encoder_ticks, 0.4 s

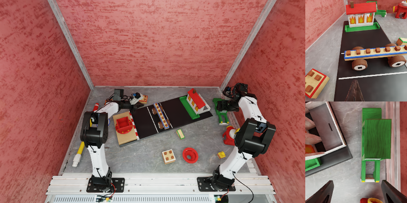R joints -20 108 92 -52 -7 -16, 426 -434 139, 41 -2 -91, -3 -100 0, 76. L joints -5 115 79 -12 57 47, 460 117 128, 28 -87 -41, -96 -28 -5, 0. Camera -119 58 886, 63 -1 -78, -1 -100 1
1825,3271,3100,1455,1967,1862,76,1989,3360,2945,1914,2694,2580,0

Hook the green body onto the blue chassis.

1781,3299,3136,1492,1934,1834,75,1989,3360,2945,1914,2695,2580,0
